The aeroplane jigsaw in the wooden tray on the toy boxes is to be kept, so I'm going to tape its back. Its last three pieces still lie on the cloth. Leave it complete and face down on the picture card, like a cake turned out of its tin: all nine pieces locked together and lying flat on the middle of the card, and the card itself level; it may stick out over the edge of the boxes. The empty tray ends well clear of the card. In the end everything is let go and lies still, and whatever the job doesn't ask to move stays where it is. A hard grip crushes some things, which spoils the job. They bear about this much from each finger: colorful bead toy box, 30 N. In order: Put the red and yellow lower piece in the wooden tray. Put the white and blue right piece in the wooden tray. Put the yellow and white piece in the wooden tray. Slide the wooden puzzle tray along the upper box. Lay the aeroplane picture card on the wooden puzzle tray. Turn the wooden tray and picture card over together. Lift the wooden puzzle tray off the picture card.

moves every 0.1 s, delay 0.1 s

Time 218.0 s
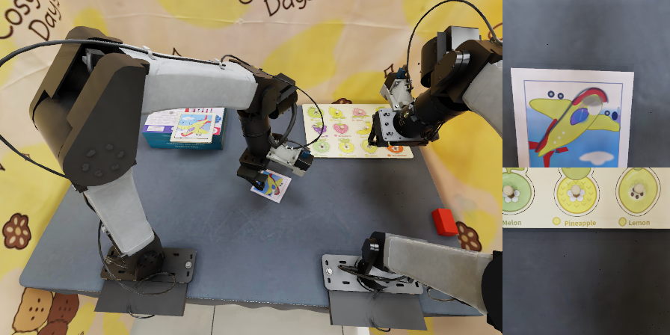C557 R572603333500594533600500502046 L509625325520597486457496410091

L505492504502500498500
L504494504
L503495503
L501497502
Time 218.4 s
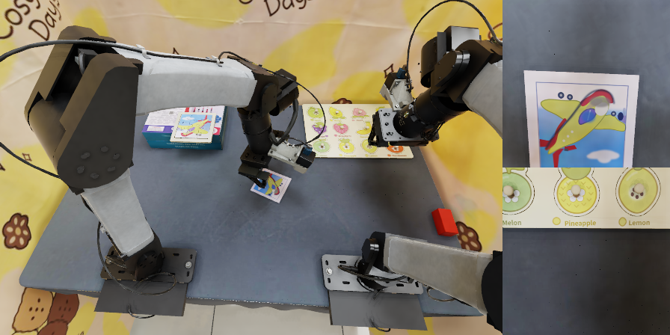C557 R572603333500594533600500502046 L511624326522597487457498410091

hold
hold
hold
L502512500
L504521500500501500500
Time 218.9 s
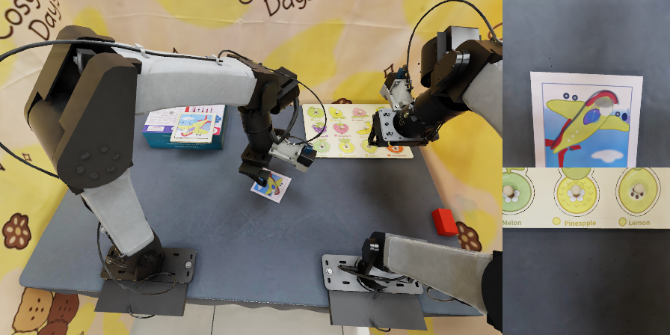C557 R572603333500594533600500502046 L511623327522597488457499410091

L503524499
L496531493497501504500
L492536491495501505500
L491537490495501506500
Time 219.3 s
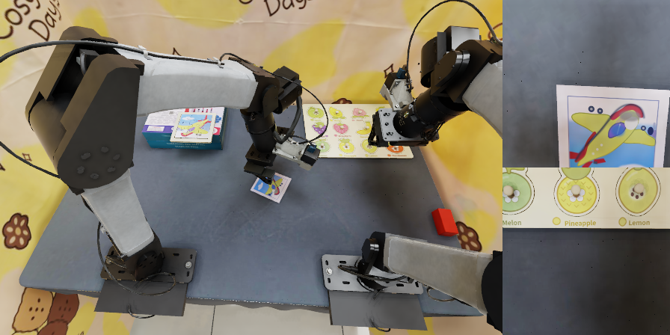C557 R572603333500594533600500502046 L515625329527596492456505410091

L491535490495501506500
L491530491495501506500
L491529491495501506500
L491529491495501505500
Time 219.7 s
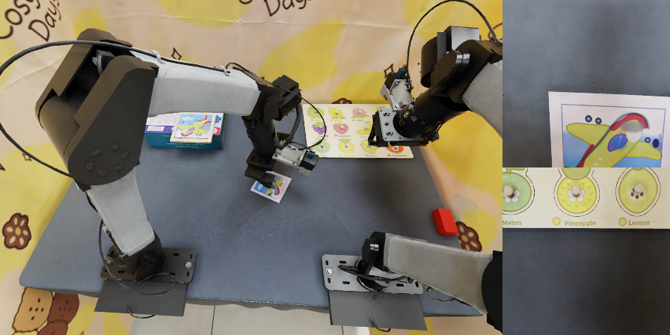C557 R572603333500594533600500502046 L515629329526596492456504410091

L490530491495501505500
L490531490495501505500
L490527491495501505500
L489524490495501506500
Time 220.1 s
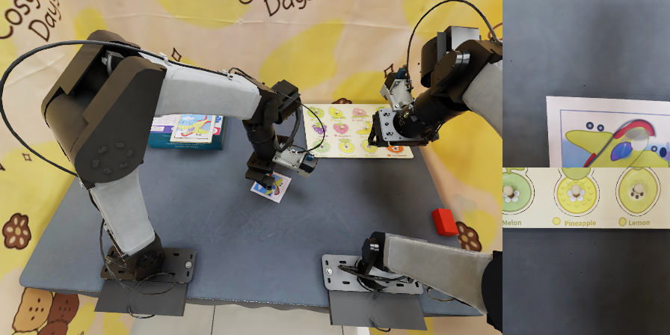C557 R572603333500594533600500502046 L515632329526596492456504410091

L490522491495501505500
L490521491496501505500
L490521491495501505500
L490521491495501505500
L492517492496501504500
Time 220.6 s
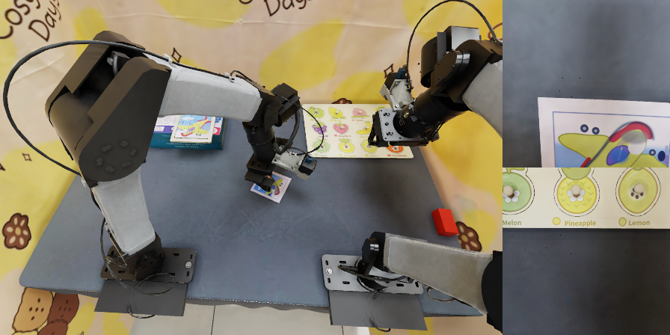C557 R572603333500594533600500502046 L513635327524597489456501410091

L495509495
L498503499
hold
hold
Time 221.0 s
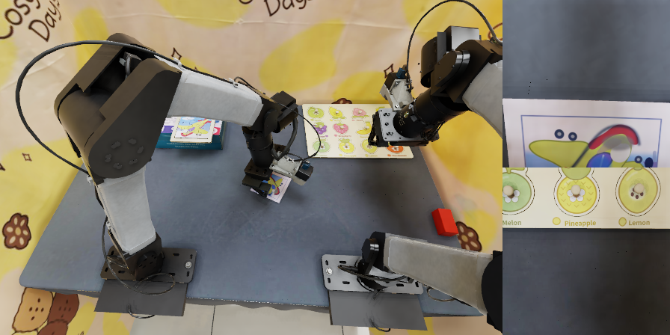C557 R572603333500594533600500502046 L512637326522597487455498411091

hold
L500503500
L500506500
L500507500
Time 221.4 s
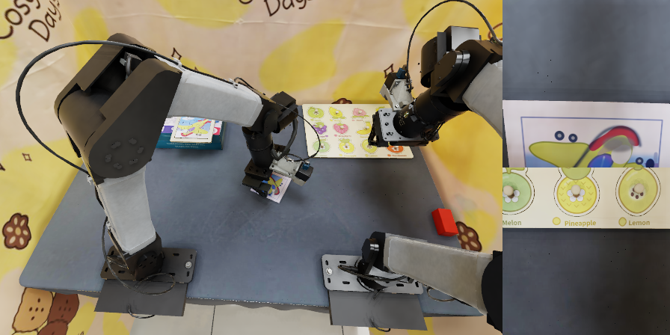C557 R572603333500594533600500502046 L512638326522597488455499411091

L499507499
L499504499
L499503500
L498503499
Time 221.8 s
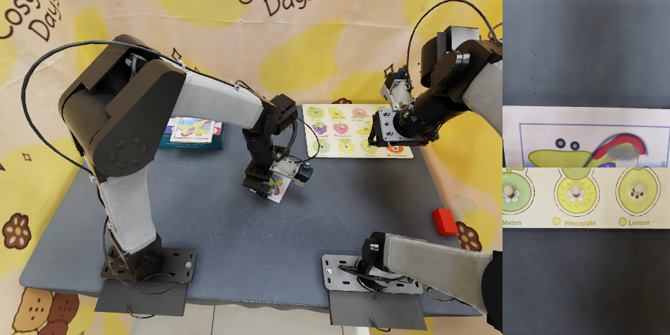C557 R572603333500594533600500502046 L513639326522597488455499411091

L498503499
L498503499
L498503499
L498503499
L498503498
L498503498
L498503498
L498503498
L498503499
L498503499
L498502499500500501495
L498501498500500501495
L498501498499500501494
L497501498499499502494
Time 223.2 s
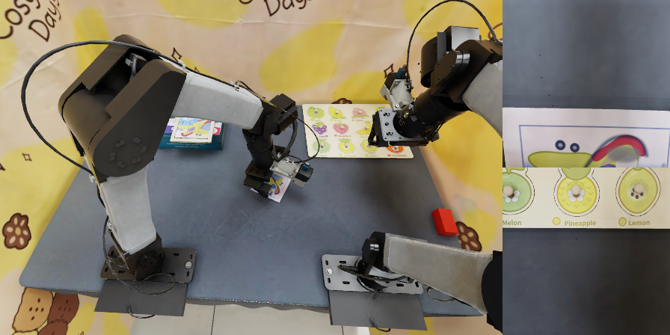C557 R572603333500594533600500502046 L513639327523597488455500411086

L497501498499499502494
L497501499499499502494
L497501499499499502494
L498501499500499501494
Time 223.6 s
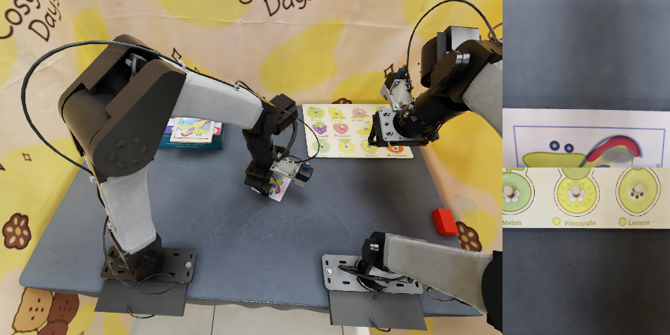C557 R572603333500594533600500502046 L513639327523597488455500411081

L498501500500499501495
L497501499499499502507
L497501499
L498501500
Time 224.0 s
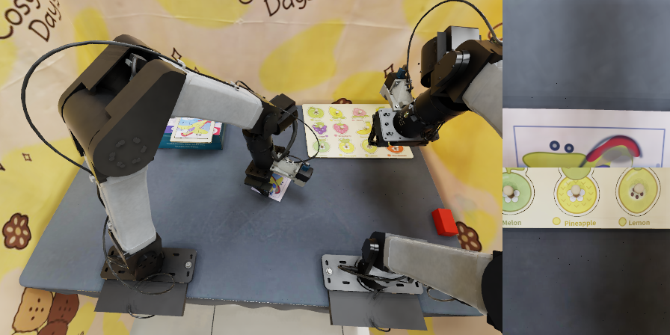C557 R572603333500594533600500502046 L513639327523597488455500411081

L498501500
L498501500
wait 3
L500497501501500500500
L501493502502500499500
L501485502
L501477502
L500463506503497498500
L503449512505495496500
